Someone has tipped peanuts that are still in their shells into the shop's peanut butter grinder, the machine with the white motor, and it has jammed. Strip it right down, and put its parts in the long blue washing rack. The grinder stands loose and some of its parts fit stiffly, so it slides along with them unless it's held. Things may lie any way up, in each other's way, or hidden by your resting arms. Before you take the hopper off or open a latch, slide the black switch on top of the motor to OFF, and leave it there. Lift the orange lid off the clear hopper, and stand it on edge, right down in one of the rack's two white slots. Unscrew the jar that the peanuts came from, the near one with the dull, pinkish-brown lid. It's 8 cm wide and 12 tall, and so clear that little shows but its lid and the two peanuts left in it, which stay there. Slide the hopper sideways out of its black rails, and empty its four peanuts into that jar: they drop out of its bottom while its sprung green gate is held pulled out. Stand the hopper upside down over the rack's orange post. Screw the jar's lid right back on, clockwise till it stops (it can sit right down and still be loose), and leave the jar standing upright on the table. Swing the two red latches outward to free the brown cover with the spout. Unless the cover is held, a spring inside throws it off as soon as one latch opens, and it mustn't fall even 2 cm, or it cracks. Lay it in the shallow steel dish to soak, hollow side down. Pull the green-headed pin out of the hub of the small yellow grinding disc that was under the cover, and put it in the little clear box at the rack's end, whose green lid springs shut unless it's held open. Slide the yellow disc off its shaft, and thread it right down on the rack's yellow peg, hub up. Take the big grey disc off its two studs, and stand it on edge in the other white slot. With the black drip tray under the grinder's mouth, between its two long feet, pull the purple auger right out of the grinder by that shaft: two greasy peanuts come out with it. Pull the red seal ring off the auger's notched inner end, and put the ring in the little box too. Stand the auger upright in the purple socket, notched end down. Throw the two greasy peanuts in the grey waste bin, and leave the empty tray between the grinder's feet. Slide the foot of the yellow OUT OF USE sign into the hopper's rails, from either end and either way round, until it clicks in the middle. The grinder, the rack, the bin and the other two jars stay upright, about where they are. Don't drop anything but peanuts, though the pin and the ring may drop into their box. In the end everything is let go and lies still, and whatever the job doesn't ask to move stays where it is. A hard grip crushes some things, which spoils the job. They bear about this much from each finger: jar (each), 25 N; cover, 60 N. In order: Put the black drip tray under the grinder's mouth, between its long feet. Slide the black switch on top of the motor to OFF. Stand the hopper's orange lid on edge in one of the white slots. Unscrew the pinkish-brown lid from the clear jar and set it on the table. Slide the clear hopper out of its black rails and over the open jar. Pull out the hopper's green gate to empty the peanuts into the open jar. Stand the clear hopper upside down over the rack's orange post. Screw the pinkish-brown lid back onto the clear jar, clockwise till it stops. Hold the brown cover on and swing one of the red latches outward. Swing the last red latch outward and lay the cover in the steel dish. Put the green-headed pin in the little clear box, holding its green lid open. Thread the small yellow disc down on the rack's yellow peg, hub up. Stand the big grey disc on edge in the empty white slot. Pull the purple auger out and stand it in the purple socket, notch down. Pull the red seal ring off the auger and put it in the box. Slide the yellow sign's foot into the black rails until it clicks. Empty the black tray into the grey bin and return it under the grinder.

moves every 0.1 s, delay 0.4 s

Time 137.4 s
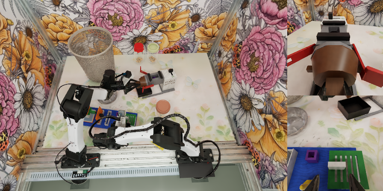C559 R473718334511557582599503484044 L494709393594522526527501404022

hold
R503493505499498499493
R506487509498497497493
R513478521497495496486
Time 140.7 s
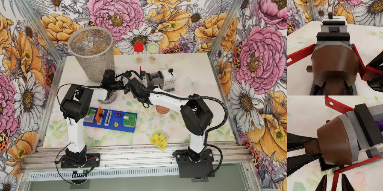C559 R499709381501572570600502498023 L494709393594522526527501404022

hold
R502500500500500499495
R503500501500500499495
R502499501500499499494
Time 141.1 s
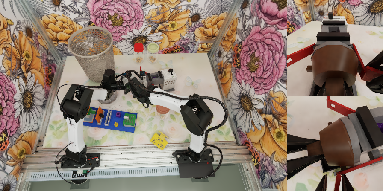C559 R499709381500571570600502498023 L494709393594522526527501404022

R500499501500498500494
R499499498500491500494
R498498494500485500495
R498497490500480500495
R499496487500478500495
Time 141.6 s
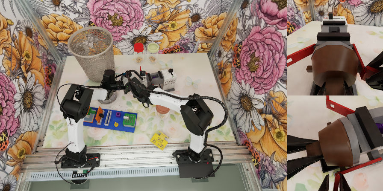C559 R499709382500571570600502497014 L494708393594522527527501404022

R501497483500472499495
R502497482500467499495 L501497499
R502497484501463499495 L505491499502501498490
R501497484502461499495 L504491500502501498490
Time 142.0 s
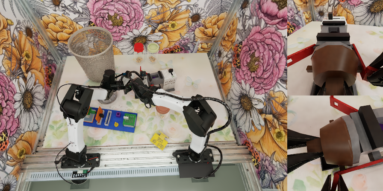C559 R500710380494572569600502507011 L493709393594523527527501404022

R503497484502459499495 L503492500
R505498483502458499495 L503492501
R507499483502457500507 L502492501
R508500482502456500500 L502492501
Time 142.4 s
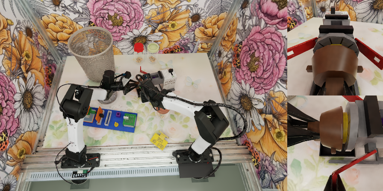C559 R506710375478574563595502531006 L492711394593525528529500404022

R510500483502457500500 L502492501
R511500484502459501500 L502492501
R513499491501467501500 L502493501502501498490
R514499498501474500500 L502493501502501498490
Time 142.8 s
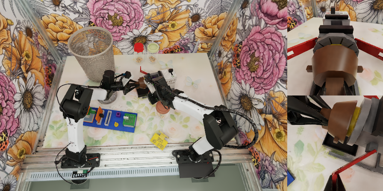C559 R511710372459575552579502561006 L492711394593525528529499404022

R508498498500483500500 L502494500
R503499497500490500500 L502495500
R500498497501495500500 L502496500
R500498498500497500500 L502496500
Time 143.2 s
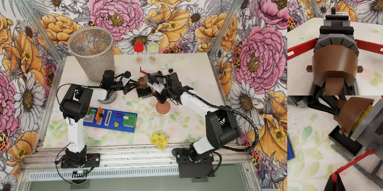C559 R518710372442574534553502585006 L492710394593524528530499404022

R500498498500497500500 L501497499
R500498498 L501497500
R499498498 L501497500
R499498498 L501497500
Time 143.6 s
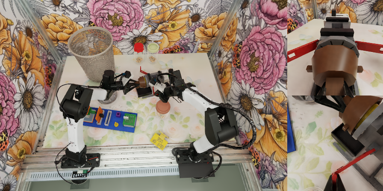C559 R519710372440574531547502588006 L492710394593524529530500404022

R499498498 L501497500
R498499498 L501497500
R498499498 L501498500
R498499498 L501498500
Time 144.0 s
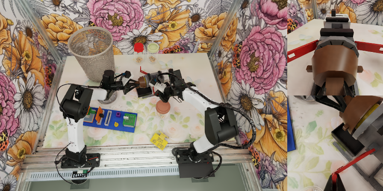C559 R519710372440574530546501589006 L492710394593524528529500404022

R498499498 L501498500
R498499498 L501497500
R498499498 L501498500
R498499498500499501516 L497495499
R499499498500500501516 L493493498501499499490
R499499499500500501511 L490493498501496499490
L488493497502492499490
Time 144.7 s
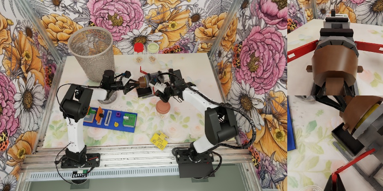C559 R520710372440574530546501589006 L492710394593524528529500404022

R504495497498501499500 L484496493501490499490
R507490493496502498500 L480498491500488500490
R509479492495507495522 L472502488496489504490
R511470493494512493522 L464510486491491509490
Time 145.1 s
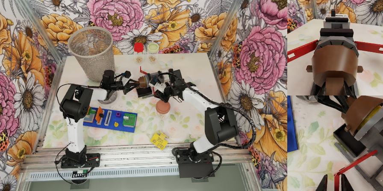C559 R519709371439574529545502589022 L492710394593523528529499404022

R505473488493524488512 L458517486485491515490
R498481481492534484500 L453525487480490520490
R487494472491540483500 L452530486477489526490
R486501473493545483500 L453532485476488530490
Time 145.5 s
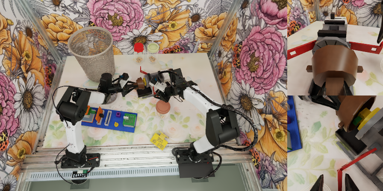C559 R520703370441575529547504588044 L489706389592522533534500406022

R487506477497547485500 L453529485476489535490
R488509480501548487500 L450526483477489539490
R487515482505547490500 L447525479477491543490
R486517483508547491500 L443526473476493547490
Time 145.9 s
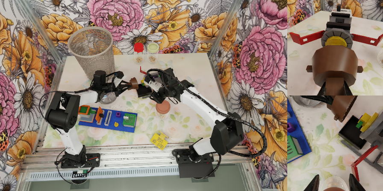C559 R511696359459584535566501575044 L478705388585539536541495409022

R484516485513545494500 L440525470476496550490
R482513487517543497500 L439525467475499552490
R481514488522540500500 L439528466474502553490
R479513489525538502500 L439534463471505554490
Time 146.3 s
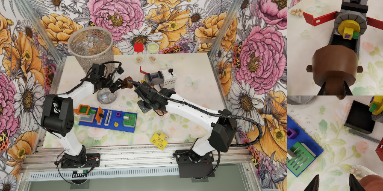C559 R501699349478588543585495553044 L471703390568563537549498413022

R479513491527534505500 L440535461470508553490
R478512493528530506500 L440529462470509552490
R482511497528524507500 L444525465472511547490
R483510500527520507500 L448523467473511542490
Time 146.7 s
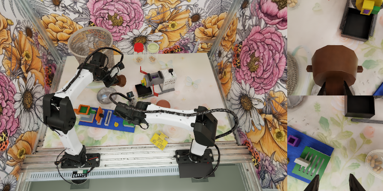C559 R490705339497583555597488522044 L461698391538587532550510414022

R488509504524515506500 L453527470474510535490
R489508507522512505500 L458531475475509530490
R494506511518508503500 L466534477479506522490
R497506512515505500500 L473536478483504516490
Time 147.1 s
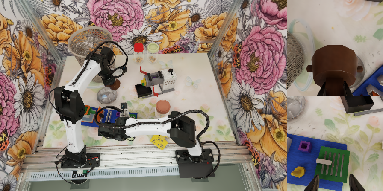C559 R479712333507572569600494496044 L453702391505599517539513409022

R501503511512503498500 L476531475485502513490
R502501510510502497500 L476528473486502512490
R503499509509501496500 L477522475487501512490
R503498508509501496500 L478517476487501511490
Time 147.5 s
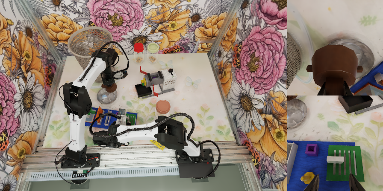C559 R474717332509564576599503486044 L448709391489599506531509405022

R503498508509501496500 L478512477488501511490
R503498508509501496500 L479512477488501511490
R504499507508500496500 L479512477488501511490
R504497505506500496500 L478512476488501511490
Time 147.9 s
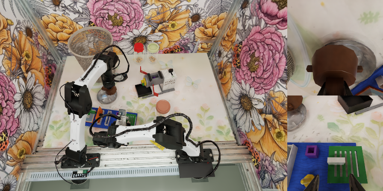C559 R473718333510563577599504484044 L448714390487599504530507405022

R504496503504500497500 L480512476488501510490
R503498502502500498500 L483509479489501508490
R502500500 L489504484491501505490
L494501489494500503490
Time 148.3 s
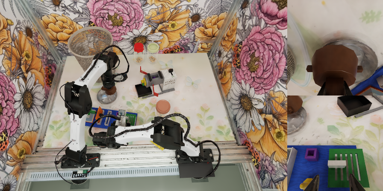C559 R473718334511559580599504484044 L447714390486599503530508405022

L497500493496500501490
L499499496
hold
hold
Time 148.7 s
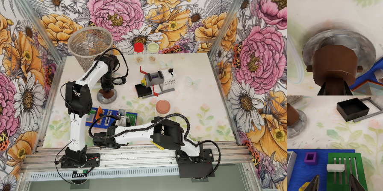C559 R474717335512556582599503484044 L444717386479598496528502404022

hold
hold
hold
hold
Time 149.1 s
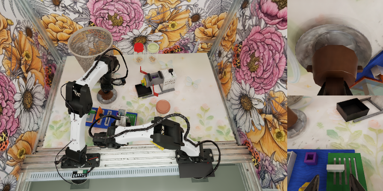C559 R474717335512556582599503484044 L443717384478597493528499404022

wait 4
L501506504502500500490
L501512506503499499490
L501518505
L501521504
L500517503501499500490
L500514502
L500510502
L500508500
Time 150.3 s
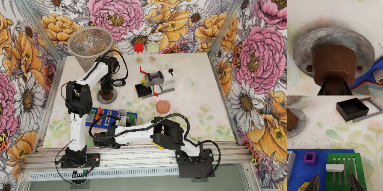C559 R474717335512556582599502484044 L443721384478597493528499404022

L500504502
L500504502
L500504501
L500504501
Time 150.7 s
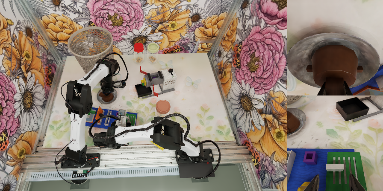C559 R474718335512556582599502484044 L443723384478597493528500404022

L500503500
hold
hold
hold
